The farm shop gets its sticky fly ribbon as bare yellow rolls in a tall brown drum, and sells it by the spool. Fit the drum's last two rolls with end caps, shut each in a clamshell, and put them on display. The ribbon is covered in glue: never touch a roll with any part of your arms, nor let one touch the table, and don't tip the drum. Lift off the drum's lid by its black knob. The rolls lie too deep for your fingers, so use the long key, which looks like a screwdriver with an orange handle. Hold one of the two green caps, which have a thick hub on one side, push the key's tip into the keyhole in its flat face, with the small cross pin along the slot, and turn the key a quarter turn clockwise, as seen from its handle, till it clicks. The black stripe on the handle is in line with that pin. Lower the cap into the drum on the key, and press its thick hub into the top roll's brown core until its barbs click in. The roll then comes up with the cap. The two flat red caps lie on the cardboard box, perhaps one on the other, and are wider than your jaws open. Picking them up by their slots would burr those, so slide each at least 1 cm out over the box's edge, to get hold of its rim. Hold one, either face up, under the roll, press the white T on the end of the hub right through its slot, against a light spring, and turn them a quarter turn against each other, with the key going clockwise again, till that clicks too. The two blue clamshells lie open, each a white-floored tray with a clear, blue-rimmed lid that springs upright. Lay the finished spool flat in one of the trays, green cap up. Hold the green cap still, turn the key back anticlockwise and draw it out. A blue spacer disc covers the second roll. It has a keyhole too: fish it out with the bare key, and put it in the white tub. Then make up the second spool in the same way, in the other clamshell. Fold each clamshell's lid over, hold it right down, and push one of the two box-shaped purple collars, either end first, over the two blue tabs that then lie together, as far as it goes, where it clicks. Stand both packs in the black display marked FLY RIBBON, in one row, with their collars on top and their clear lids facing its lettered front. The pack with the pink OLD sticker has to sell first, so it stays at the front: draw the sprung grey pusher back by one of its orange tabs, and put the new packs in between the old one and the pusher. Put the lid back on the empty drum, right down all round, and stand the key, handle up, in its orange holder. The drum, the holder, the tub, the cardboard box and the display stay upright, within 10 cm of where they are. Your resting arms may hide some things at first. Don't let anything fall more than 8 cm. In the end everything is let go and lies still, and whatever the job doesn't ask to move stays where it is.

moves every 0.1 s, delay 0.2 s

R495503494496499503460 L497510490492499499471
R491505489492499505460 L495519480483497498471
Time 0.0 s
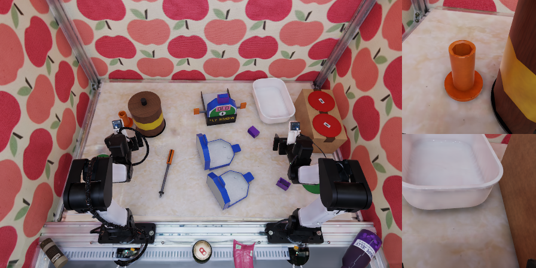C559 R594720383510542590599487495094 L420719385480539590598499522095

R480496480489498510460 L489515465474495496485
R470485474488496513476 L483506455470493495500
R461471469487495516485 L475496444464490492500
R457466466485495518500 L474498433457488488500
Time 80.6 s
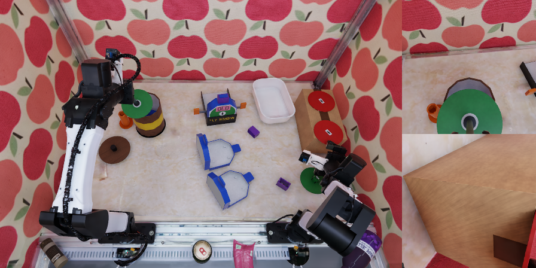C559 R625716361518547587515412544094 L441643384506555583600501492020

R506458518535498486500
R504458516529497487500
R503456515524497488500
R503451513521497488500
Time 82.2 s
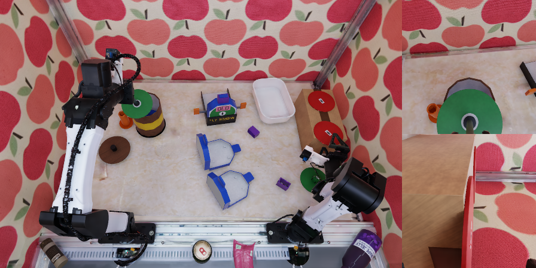C559 R628706367519508598502400508094 L441643384506555583600501492020

hold
R500500497500500500460
R498500494500499500460
R498500493500499500471
R497500491500500500468
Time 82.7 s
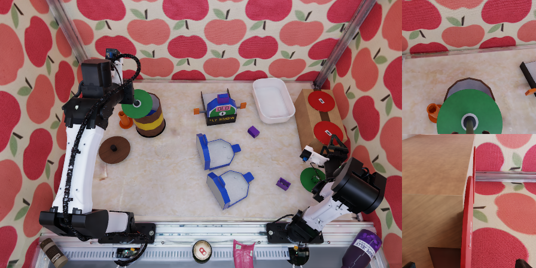C559 R627706367519508598502400507066 L441643384506555583600501492020

R499501489500501500472
R499501490499501500463
R500501492499502500476
R500502493499501500491
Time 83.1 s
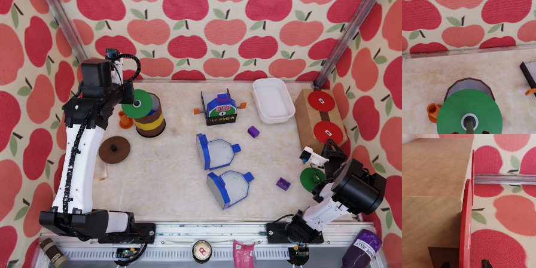C559 R627705366518507598502400507017 L441643384506555583600501492020

R500508494497501502500
R500509494497501502500
R500509494497502502500
R500507495498501501498
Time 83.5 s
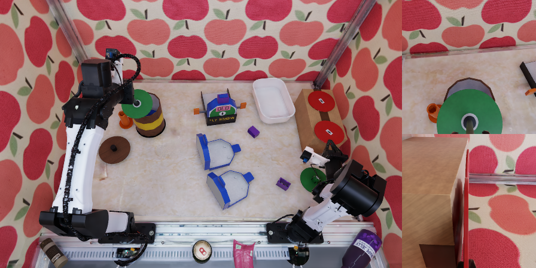C559 R627703366518505598500400505003 L441643384506555583600501492020

R501505497
R501505498
R501505498
R500505499
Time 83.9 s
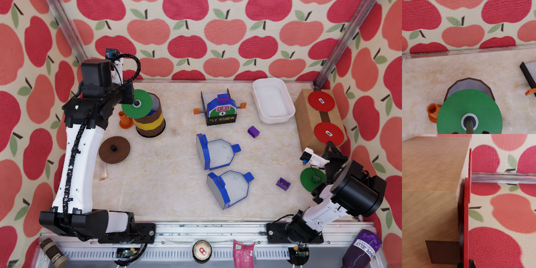C559 R627704365518506598500400506003 L441643384506555583600501492020

R500505499
R500505500
R501504500
R501504500
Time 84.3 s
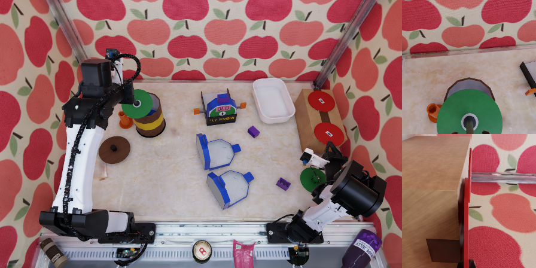C559 R627704364518506598500400506002 L441643384506555583600501492020

R500504500
R501504500
R500504500
R500504500
R500504500
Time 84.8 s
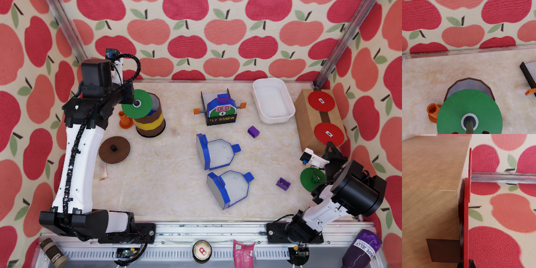C559 R627704364518506598500400506002 L441643384506555583600501492020

R500504500
R500504500
R500504500
R500504500
R500504500
R500503500
R500503500
R500503500
R500503500
R500503500
R500503500
R500503500498500502517
R500503500498500501517
R500498500500500500513
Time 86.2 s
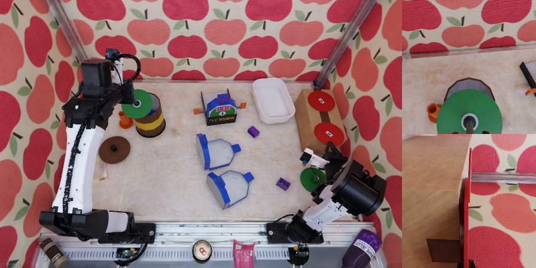C559 R627705364518507598501400507004 L441643384506555583600501492020

R501483501506500494500
R502477502508500492500
R502476502509500492500
R501476502509500492500
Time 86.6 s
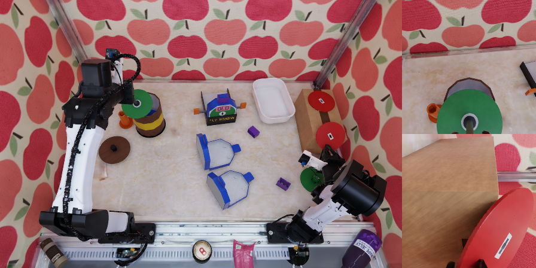C559 R626712364518516597508401515018 L441643384506555583600501492020

R501477502508500493500
R501482500506500494500
R501487498505499496500
R501493497503500498500
